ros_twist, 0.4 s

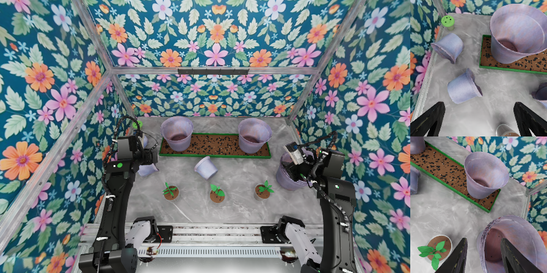R 241 -300 275, 75 19 -64, 44 -86 27, 46. L 295 335 247, 69 6 -72, 8 -100 0, 90. Camera -107 58 890, 62 0 -79, 0 -100 0

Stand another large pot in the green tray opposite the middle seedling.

right_twist: {linear: {x: 0.004, y: -0.039, z: -0.062}, angular: {x: 0.07, y: 0.12, z: -0.27}}
right_gripper: {position: 0.046}
left_twist: {linear: {x: 0.000, y: 0.000, z: 0.000}, angular: {x: 0.00, y: 0.00, z: 0.00}}
left_gripper: {position: 0.090}
